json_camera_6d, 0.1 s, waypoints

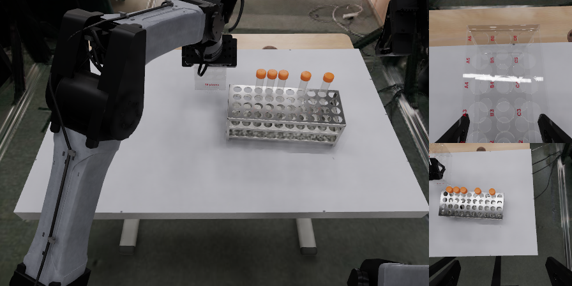R 269 -125 409, -3 10 99, 100 0 3, 95. L -10 -205 766, 2 0 100, 100 2 -2, 78. Camera 570, 0 -58 -82
{"right": {"position": [0.269, -0.125, 0.409], "rotation": [0.000, -0.995, 0.101, 1.000, 0.003, 0.025], "gripper": 0.095}, "left": {"position": [-0.010, -0.205, 0.766], "rotation": [0.022, -1.000, -0.001, 1.000, 0.022, -0.017], "gripper": 0.078}}

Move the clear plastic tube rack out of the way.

{"right": {"position": [0.268, -0.125, 0.409], "rotation": [0.000, -0.995, 0.101, 1.000, 0.003, 0.026], "gripper": 0.095}, "left": {"position": [-0.016, -0.206, 0.771], "rotation": [0.005, -1.000, -0.014, 1.000, 0.004, 0.009], "gripper": 0.065}}
